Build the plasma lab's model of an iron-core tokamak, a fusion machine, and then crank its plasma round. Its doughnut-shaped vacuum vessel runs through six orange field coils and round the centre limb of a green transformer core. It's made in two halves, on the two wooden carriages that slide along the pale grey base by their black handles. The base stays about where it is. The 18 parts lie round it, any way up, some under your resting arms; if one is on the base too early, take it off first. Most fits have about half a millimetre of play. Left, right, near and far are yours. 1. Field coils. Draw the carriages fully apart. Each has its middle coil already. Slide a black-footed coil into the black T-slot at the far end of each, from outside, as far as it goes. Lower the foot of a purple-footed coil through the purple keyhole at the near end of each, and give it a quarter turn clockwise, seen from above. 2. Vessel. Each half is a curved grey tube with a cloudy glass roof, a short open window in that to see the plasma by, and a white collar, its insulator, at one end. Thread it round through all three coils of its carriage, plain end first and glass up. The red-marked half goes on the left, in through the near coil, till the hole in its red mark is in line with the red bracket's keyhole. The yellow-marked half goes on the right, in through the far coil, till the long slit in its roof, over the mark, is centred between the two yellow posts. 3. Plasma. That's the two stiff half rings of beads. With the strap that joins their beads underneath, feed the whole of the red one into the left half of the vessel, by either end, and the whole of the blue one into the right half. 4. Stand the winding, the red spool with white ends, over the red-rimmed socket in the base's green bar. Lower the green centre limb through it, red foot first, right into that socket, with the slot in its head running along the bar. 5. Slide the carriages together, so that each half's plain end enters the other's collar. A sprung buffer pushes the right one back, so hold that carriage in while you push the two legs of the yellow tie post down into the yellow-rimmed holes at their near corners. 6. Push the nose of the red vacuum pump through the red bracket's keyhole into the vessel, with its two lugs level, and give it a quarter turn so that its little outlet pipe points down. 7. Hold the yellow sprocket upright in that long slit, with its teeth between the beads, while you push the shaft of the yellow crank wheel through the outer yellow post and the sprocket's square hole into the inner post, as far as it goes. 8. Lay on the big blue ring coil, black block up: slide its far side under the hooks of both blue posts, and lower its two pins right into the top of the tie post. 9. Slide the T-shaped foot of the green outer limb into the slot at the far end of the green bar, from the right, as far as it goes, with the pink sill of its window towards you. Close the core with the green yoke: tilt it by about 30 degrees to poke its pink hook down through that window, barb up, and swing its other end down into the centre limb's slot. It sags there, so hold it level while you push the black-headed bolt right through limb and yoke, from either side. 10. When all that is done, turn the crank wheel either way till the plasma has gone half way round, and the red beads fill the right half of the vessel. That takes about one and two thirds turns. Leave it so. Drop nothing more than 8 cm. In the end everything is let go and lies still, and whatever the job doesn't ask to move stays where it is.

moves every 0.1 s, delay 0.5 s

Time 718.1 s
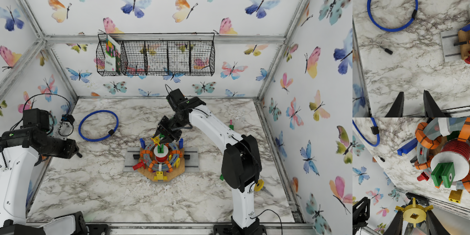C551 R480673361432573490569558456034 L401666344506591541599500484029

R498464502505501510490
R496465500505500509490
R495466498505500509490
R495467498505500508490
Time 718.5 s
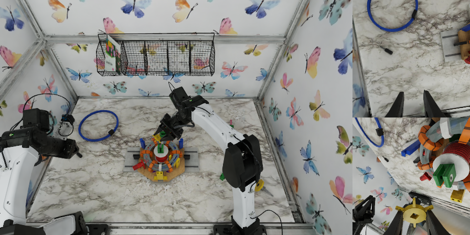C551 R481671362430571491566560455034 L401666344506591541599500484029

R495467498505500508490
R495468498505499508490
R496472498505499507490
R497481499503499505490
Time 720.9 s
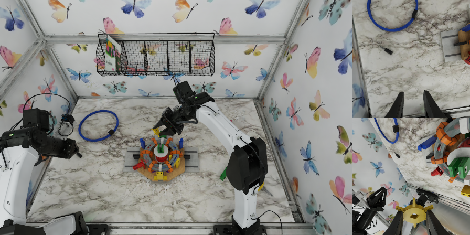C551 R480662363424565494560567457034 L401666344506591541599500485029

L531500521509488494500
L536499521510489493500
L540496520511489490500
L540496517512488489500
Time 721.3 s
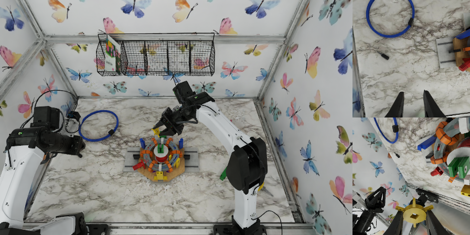C551 R480662363424565494560567457034 L410665349507588546599500487029

L540496515511488488500
L541494512511488487500
L540491510511488485500
L539492508511489485500
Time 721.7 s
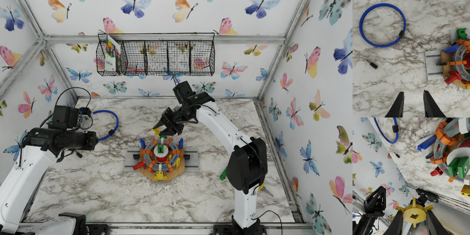C551 R480662363424565494560567457033 L422664355509584554600494493029

L539492504510490484500
L540491501509491482500
L536490500508492483500
L536489497508492482500
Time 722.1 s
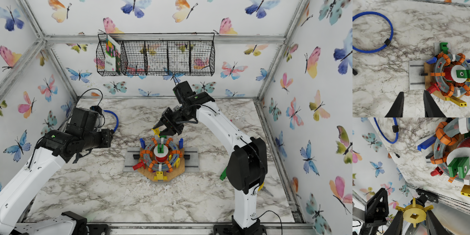C551 R480662363424565494560567457033 L437662357514577562598482499029

L538488494507492481500
L534490493506493482500
L532490492505493481500
L528491492504493482500
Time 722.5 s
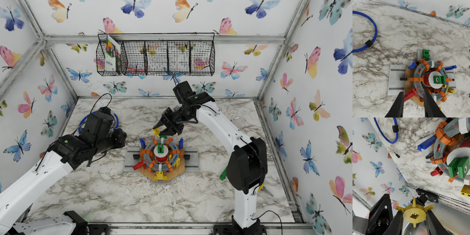C551 R480662363424565494560567457033 L450660356523570568594467502029

L527492490504494483500
L518493494503495488500
L514497497503496490500
L513498500503496491500
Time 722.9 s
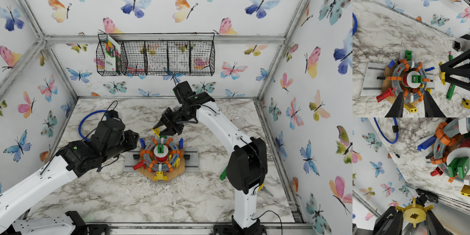C551 R480662363424565494560567457033 L461657354530563571588453504029

L515500499502498492500
L513502499502498494500
L510505503501498496500
L508509505
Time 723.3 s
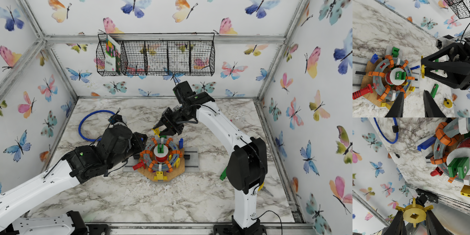C551 R480662363424565494560567457033 L470655351537556574580440506029

L508511507
L506511506
L506511506
L505510506
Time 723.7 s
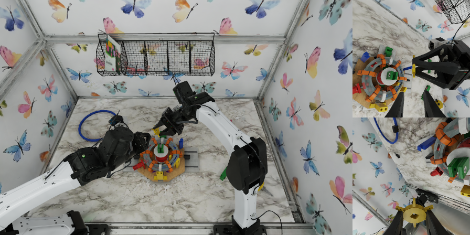C551 R480662363424565494560567457033 L473653350540553575575434506029

L504510504
L503509502
L502509501
L502509501
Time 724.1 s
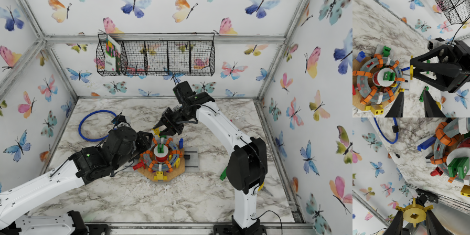C551 R480662363424565494560567457033 L476654352540552575574433507029

L501509501
L501507501
L501504501
hold
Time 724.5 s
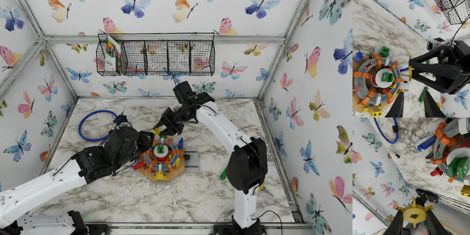C551 R480662363424565494560567457033 L476654352541552575573432507029

hold
hold
hold
L501503503
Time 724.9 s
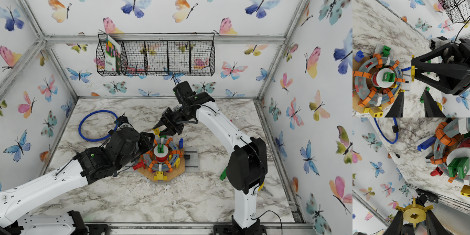C551 R480662363424565494560567457033 L477656353540552575574433507029

L503505506501500501500
L506508510501499501500
L506509513
L506507514502498501500
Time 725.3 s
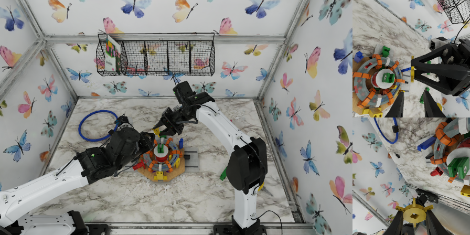C551 R480662363424565494560567457033 L477656353540552576574433507029

L504504513
L502502512
L501501511
L501501511
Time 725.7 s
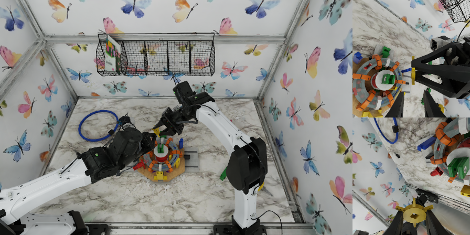C551 R480662363424565494560567457033 L479659355539552576575434506029

L501500508
L502501507
L502500507
L502500506
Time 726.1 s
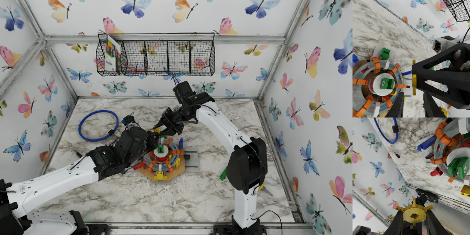C551 R480662363424565494560567457033 L480661358538552577576435507029

L501499504
L501497502
L501497502
L500497501
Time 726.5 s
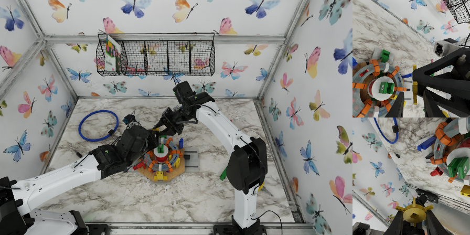C551 R480662363424565494560567457033 L481663360537552577576435507029

L500497502
L501497501
L501497500
L502497500
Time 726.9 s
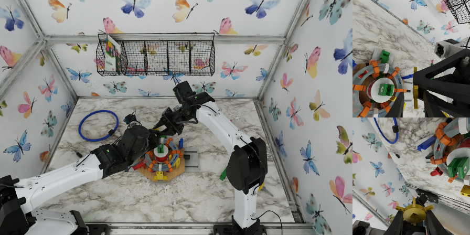C551 R480662363424565494560567457033 L481663361537551577576435507029

L502497500
L501497500
L501497501
L500497501
L500497501
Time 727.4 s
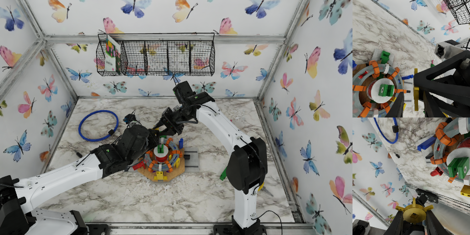C551 R480662363424565494560567457033 L481663361537552577576435507029

hold
hold
hold
hold
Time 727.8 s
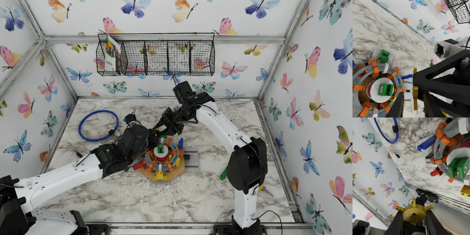C551 R480662363424565494560567457033 L481663361538552577575435507029

L500501500500500500472
L500501499500500500472
L500501499500500500490
hold
hold
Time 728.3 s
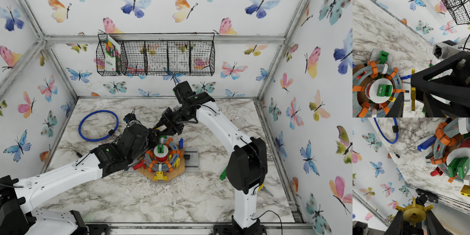C551 R480662363424565494560567457033 L481662361538551577575434506029

hold
hold
hold
hold
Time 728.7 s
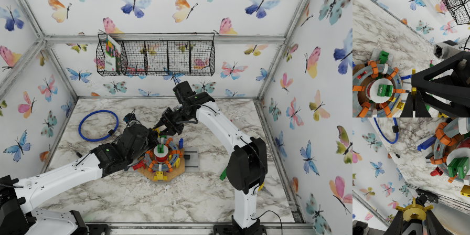C551 R480662363424565495560567457033 L481662361538551577575434507005

hold
R500500500500500500514
R500500500500500500514
R500500500500500500513
hold
hold
L499502500
L499502500
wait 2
